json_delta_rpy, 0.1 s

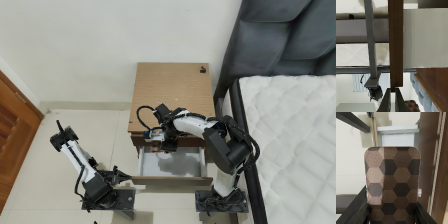R 227 -4 519, -3 18 -98, 100 -4 -4, 59. L 144 200 285, 2 -96 -27, 100 1 2, 7. Camera -157 -20 1374, 56 1 -83, 2 -100 0

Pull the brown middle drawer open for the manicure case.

{"right": {"position": {"x": -1.6, "y": -0.6, "z": -3.0}, "rotation": {"roll": 0.1, "pitch": -0.1, "yaw": 0.0}, "grip": 0.56}, "left": {"position": {"x": 0.4, "y": -0.2, "z": 0.0}, "grip": 0.00}}
